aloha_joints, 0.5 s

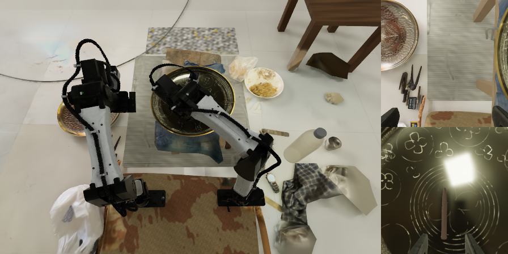R joints 50 99 109 -80 31 63, 300 15 348, 59 -11 -80, -29 -95 -9, 38. L joints 13 77 101 -86 6 10, 273 255 388, 48 0 -87, 2 -100 1, 94. Camera -148 18 1016, 46 -2 -89, -1 -100 1
[0.230, 1.347, 1.767, -1.495, 0.111, 0.178, 1.00, 0.881, 1.722, 1.904, -1.402, 0.546, 1.104, 0.40]

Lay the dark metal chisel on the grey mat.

[0.230, 1.347, 1.767, -1.495, 0.111, 0.178, 1.00, 0.917, 1.785, 1.984, -1.473, 0.618, 1.179, 0.41]
